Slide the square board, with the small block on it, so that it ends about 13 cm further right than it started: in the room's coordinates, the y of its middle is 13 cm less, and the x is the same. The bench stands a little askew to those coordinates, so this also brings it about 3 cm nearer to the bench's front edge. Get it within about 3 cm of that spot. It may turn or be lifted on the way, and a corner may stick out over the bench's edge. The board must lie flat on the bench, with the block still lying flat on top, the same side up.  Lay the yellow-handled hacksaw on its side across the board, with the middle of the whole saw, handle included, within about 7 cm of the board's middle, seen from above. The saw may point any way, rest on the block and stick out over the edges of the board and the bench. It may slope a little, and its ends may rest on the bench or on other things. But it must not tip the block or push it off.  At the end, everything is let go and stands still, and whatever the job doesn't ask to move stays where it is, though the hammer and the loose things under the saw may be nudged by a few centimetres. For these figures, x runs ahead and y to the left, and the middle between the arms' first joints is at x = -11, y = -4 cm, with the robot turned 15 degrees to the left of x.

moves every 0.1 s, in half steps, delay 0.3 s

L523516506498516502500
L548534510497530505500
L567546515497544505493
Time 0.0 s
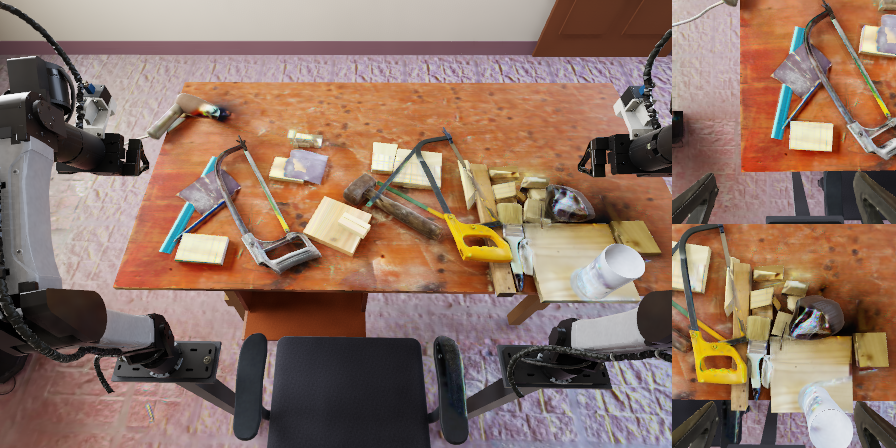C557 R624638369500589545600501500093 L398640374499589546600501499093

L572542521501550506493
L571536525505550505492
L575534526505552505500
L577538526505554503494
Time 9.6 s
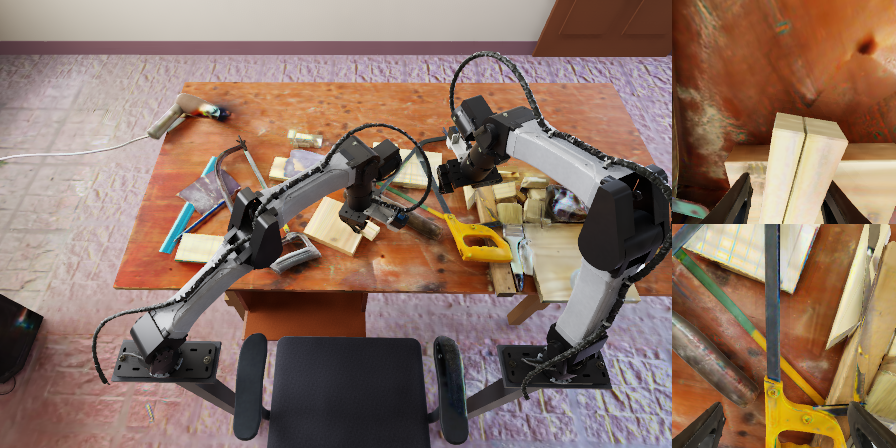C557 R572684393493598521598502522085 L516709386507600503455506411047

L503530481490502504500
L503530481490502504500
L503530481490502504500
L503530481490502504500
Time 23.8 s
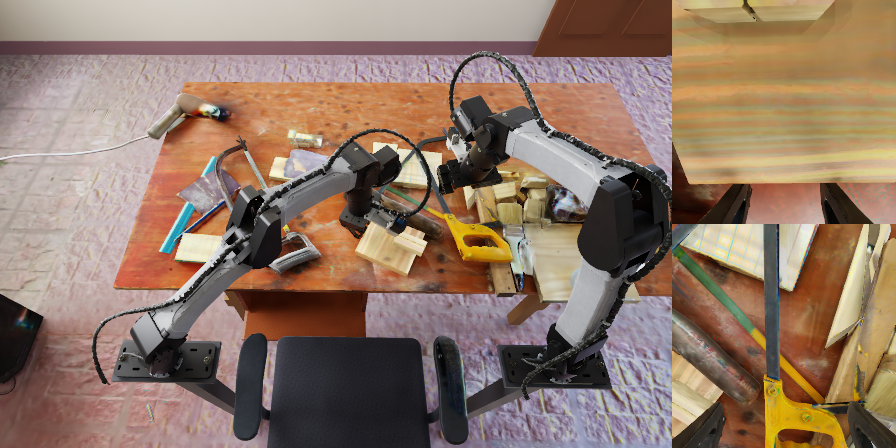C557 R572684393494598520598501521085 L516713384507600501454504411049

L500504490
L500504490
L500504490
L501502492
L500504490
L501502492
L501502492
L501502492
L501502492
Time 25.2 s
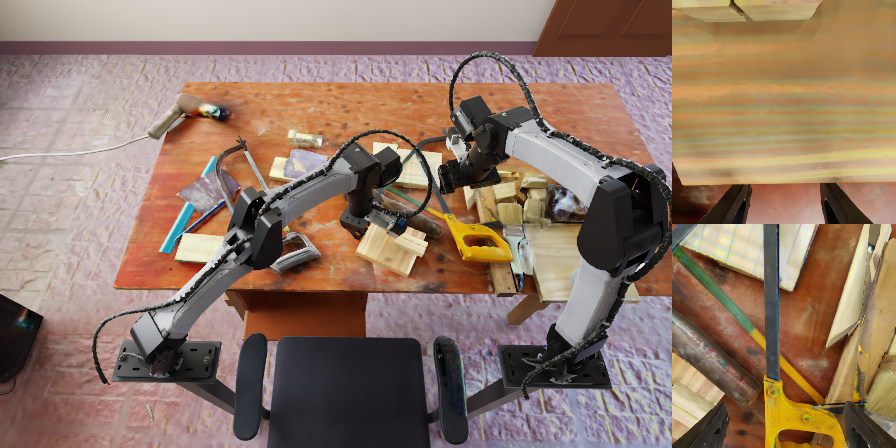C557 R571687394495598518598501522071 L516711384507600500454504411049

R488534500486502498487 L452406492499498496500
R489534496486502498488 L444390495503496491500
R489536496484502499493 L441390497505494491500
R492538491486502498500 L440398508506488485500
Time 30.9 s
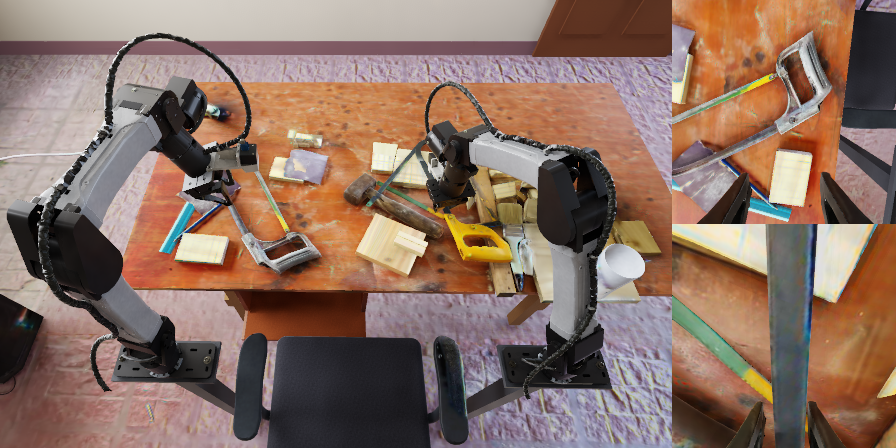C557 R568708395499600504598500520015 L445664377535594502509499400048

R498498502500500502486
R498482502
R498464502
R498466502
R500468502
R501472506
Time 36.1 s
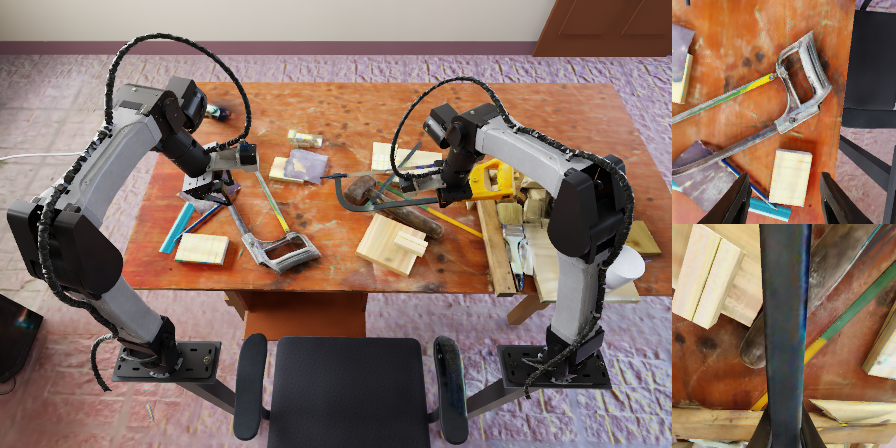C557 R560689385498600499487501599015 L445664376535594502509499400048

R472514480495438507490
R472520476495440505490
R472526474494440503490
R473532474494442503490
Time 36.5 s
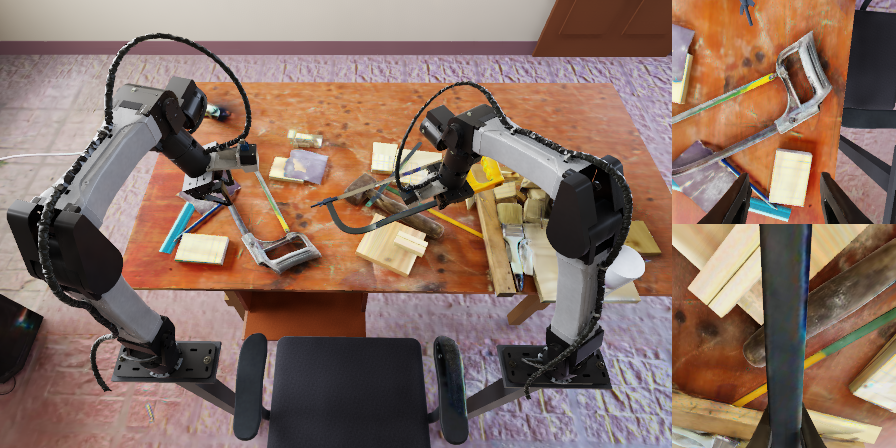C557 R558689383498600499460500592015 L445664376535594502509499400048

R478534477494448501490
R481532481494456501490
R483532484496460501490
R485536484494462501490
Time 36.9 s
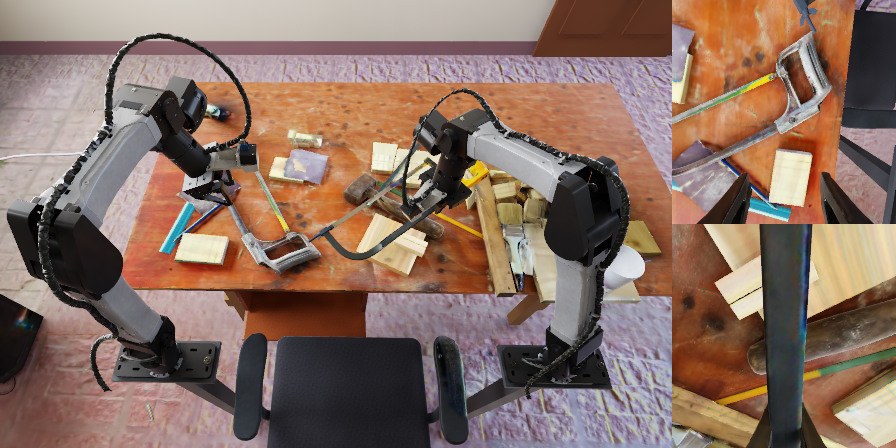C557 R555691380499600498437501578015 L445664376535594502509499400048

R485538482494462501490
R487534484494468501490
R488530488494478503490
R490524487492486503490
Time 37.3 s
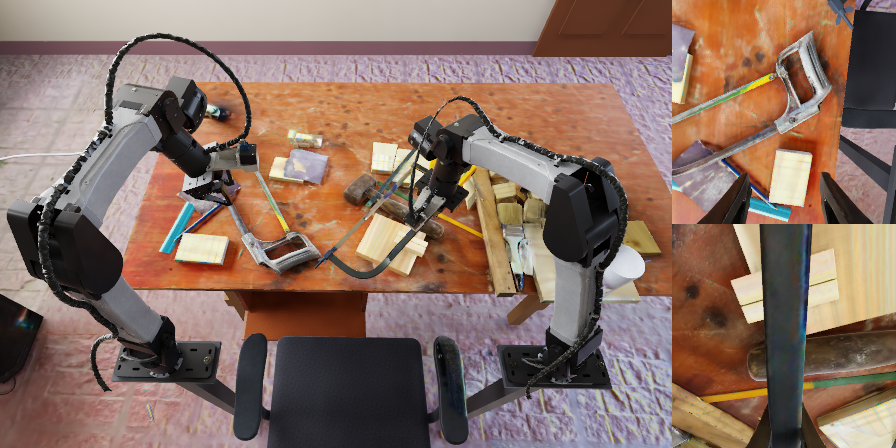C557 R554693379501600499425501566015 L445664376535594502509499400048

R490522489492492503490
R492520487492494503490
R492520487492496503490
R492520487492496501490
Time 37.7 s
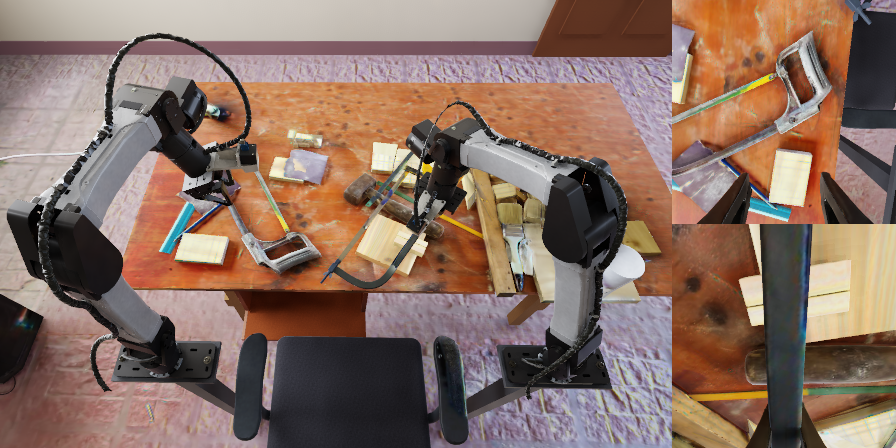C557 R554694379501600500420501560015 L445664376535594502509499400048

R492520487490496502490
R492520485490496502490
R492520485490496504490
R492520485490496504490
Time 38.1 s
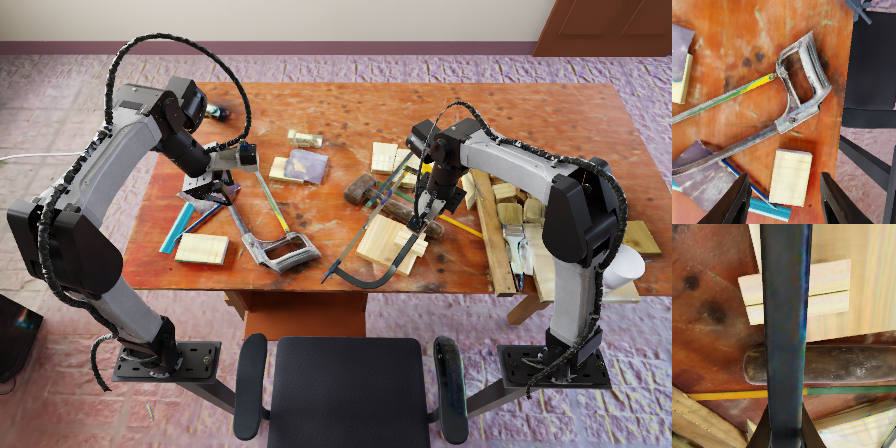C557 R554694379501600500420501560015 L445664376535594502509499400048

R492520485490496504490
R492520485490496502490
R492520485490496502490
R489536480492498501490
R486550476492496501490
R483560472492496501490
R482554477
R481544485
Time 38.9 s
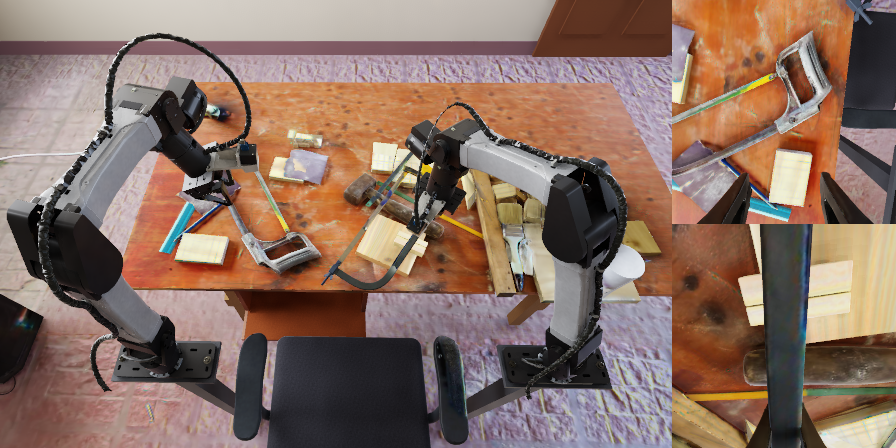C557 R554696378502600499419502559015 L445664376535594502509499400048

R484540490
R488538490
R490538489
R492536487
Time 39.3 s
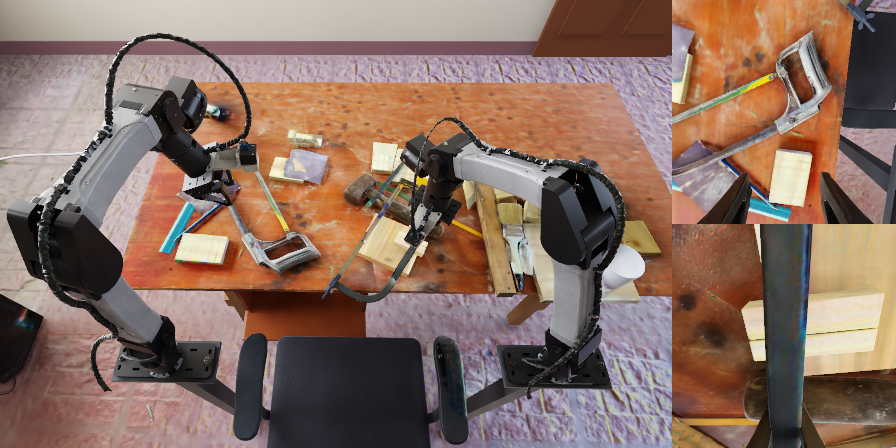C557 R552701375502600499418502557015 L445664376535594502509499400048

R492534489
R492536489494502501490
R494538489494502501490
R494538487494502499490
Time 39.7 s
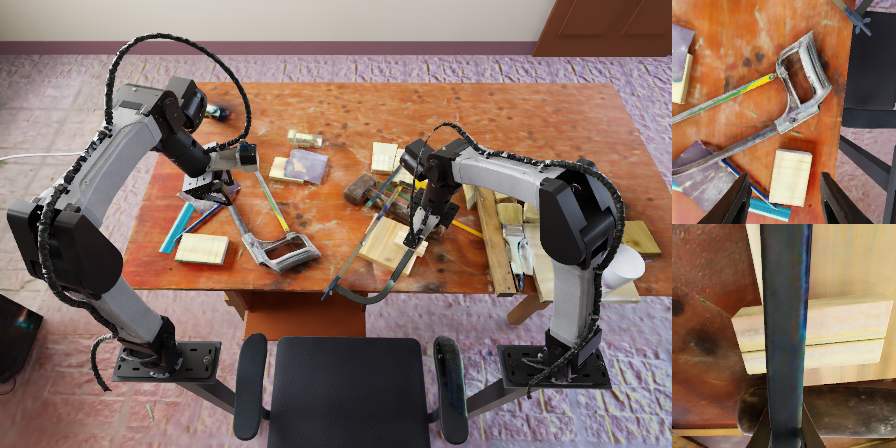C557 R552703375501600500418501557015 L445664376535594502509499400048

R498534488494504499490
R499530492494504499490
R499528492494504499490
R499528492494504499490
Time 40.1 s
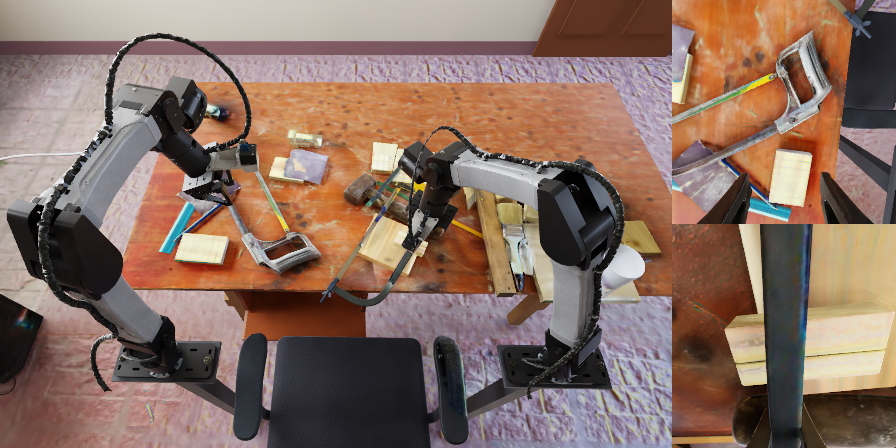C557 R551705375501600501417500556015 L445664376535594502509499400048

R499528492494504499490
R501528492494504499490
R501528492494502499490
R499528492494502499490
R501528492494502499490
R501528494494502499490
R501528494494502499490
R501528494494502499490
R499520496494502499525
R500512498494502499525
R500512498494502499521
R501512496491502497500
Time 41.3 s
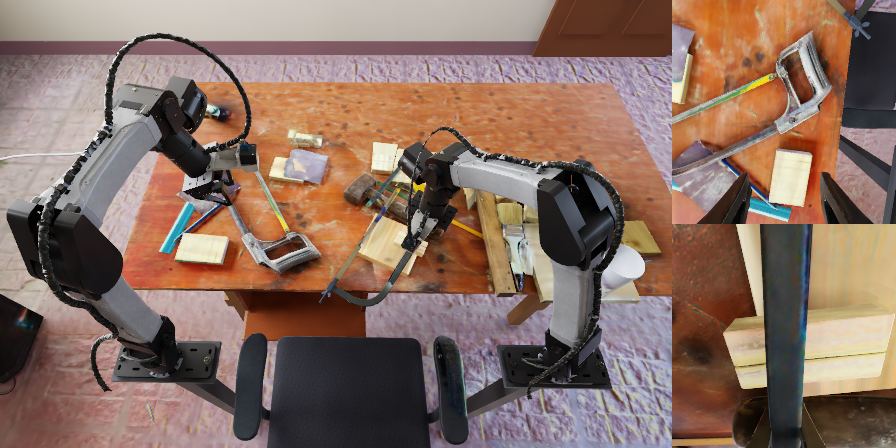C557 R551705375501600501418500557018 L445664376535594502509499400048

R503516493491502497500
R504518489489502498500
R506520487489502496500
R506496487489502496500
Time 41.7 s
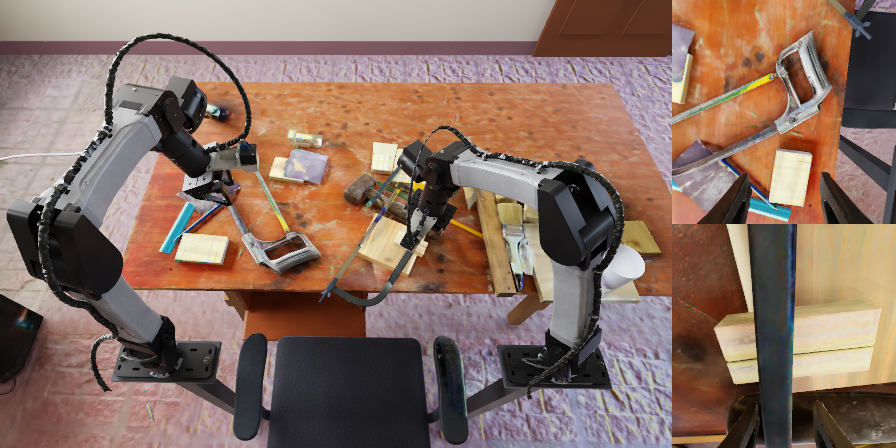C557 R550704376500600502418498557039 L445664376535594502509499400048

R506470487489502496500
R508450489489502496500
R512438486489502496500
R532434483482510501500
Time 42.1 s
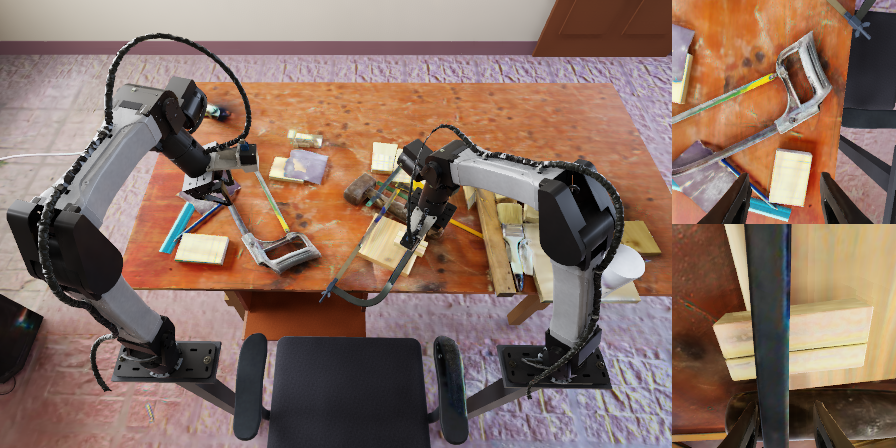C557 R550702376499600502418498557039 L445664376535594502509499400048

R548428484477520508500
R567422487472530513500
R573418490468534517500
R571416487467536522500
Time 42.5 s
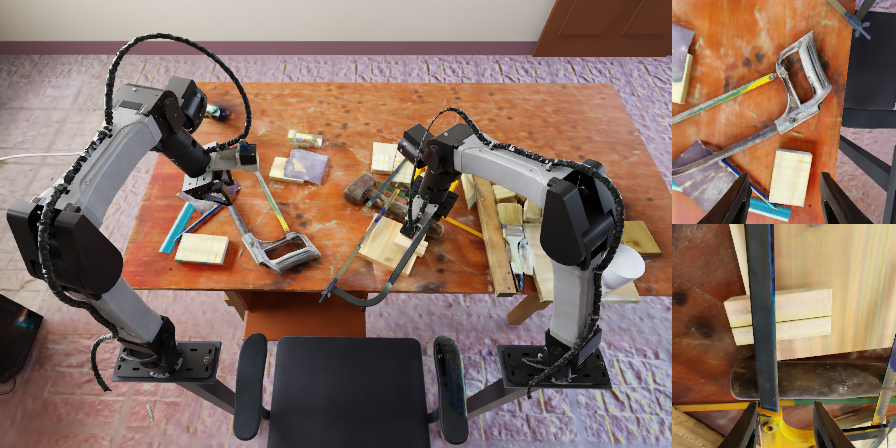C557 R551692378498600499419498559039 L445664376535594502509499400048

R568420481463536524500
R565420475463534524500
R561420476461534524500
R536448470466522518500
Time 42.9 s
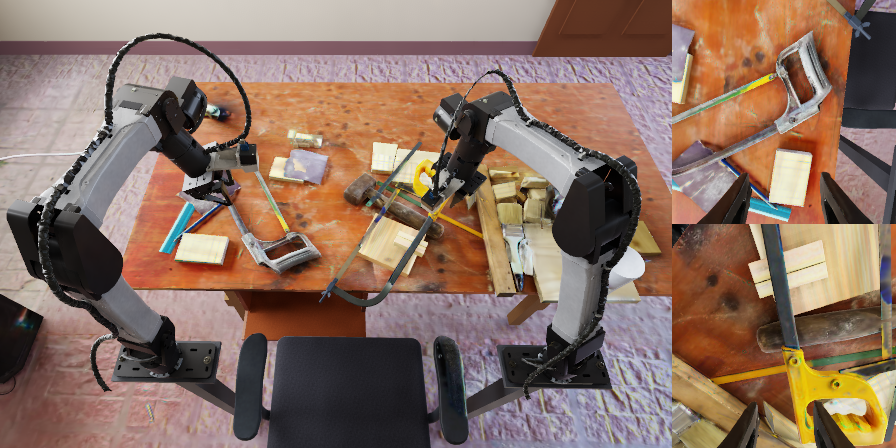C557 R563680383486599492432497573039 L445664376535594502509499400048

R515478465469512511500
R499500458470502503500
R494504461474500502500
R499506466476500500500
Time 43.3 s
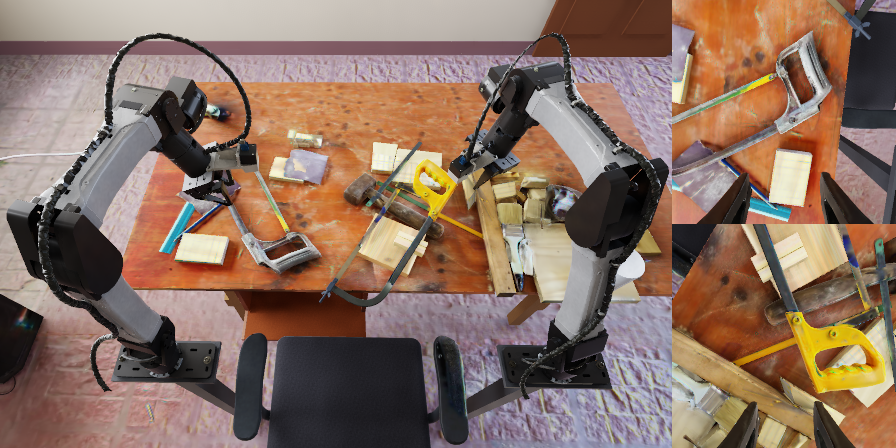C557 R572669385474596490445494583039 L445664376535594502509499400048

R501508469477500496500
R505508471479500495500
R506508473479500493500
R508508472481500493500
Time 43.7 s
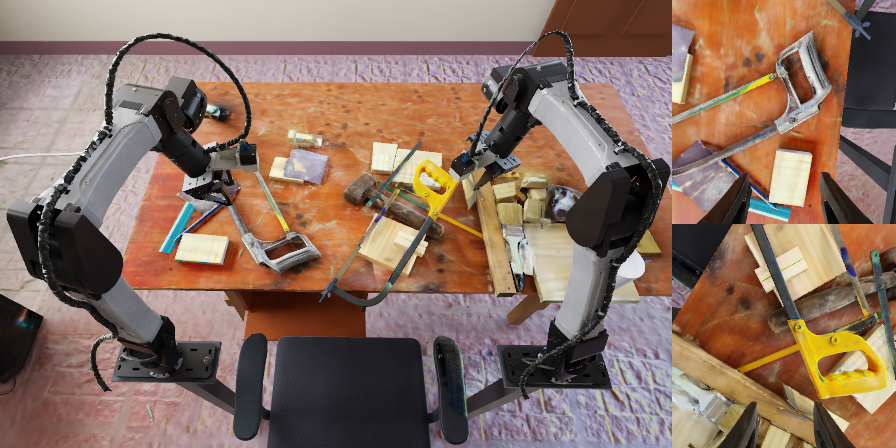C557 R570668384471595487445494583039 L445664376535594502509499400048

R508504472481500493500
R510500472483500495500
R509498470483500495500
R510496472483500495500
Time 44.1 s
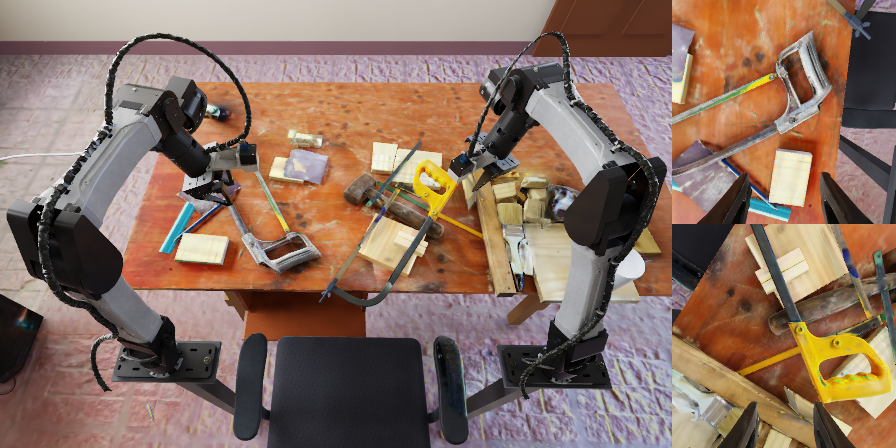C557 R570670384471595486445496583039 L445664376535594502509499400048

R509498470483500495500
R509498470483498495500
R509498470483498495500
R510496472485498494500
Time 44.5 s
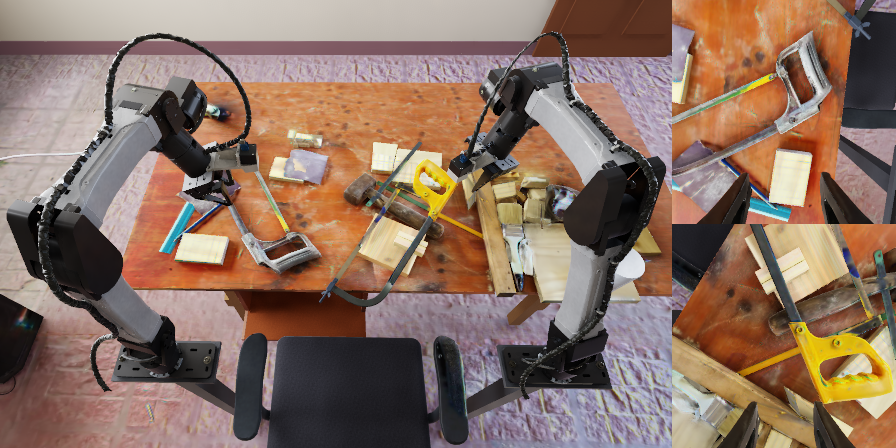C557 R570670384471595486445496583039 L445664376535594502509499400048

R509498470483498495500
R509498470483498495500
R509498470483498495500
R509498470483498495500
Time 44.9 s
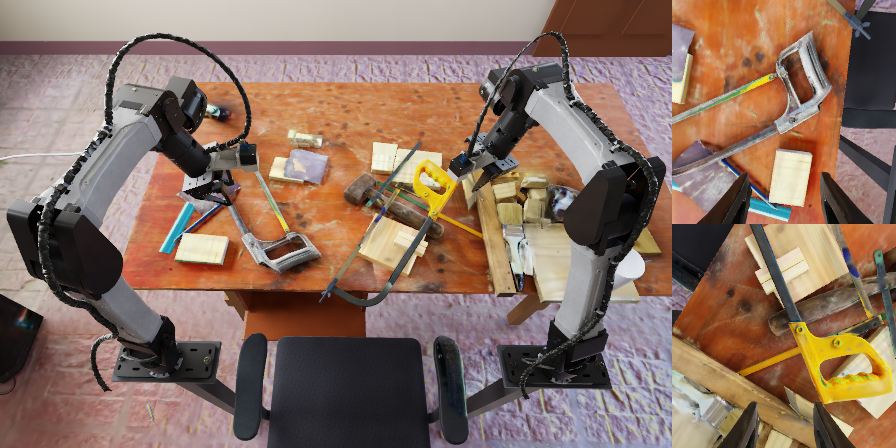C557 R570670384471595486445496584039 L445664376535594502509499400048

R510498472483498495500
R510496472483498495500
R509498470483498495500
R509496470483498495500
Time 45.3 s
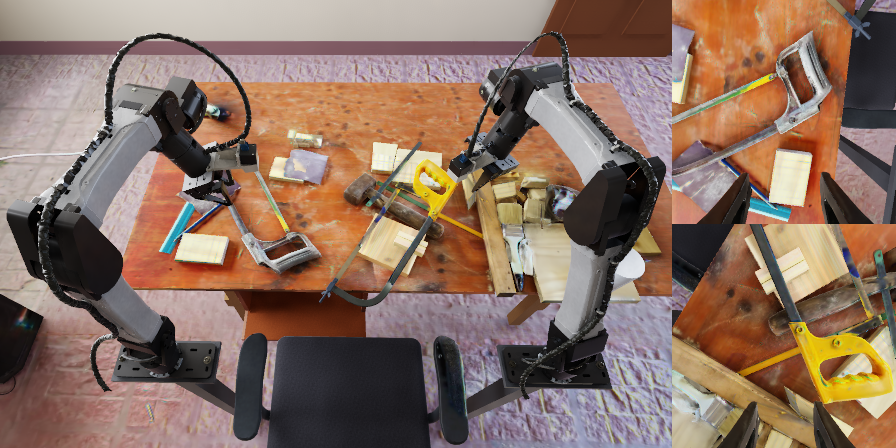C557 R570670384471595486445496584039 L445664376535594502509499400048

done
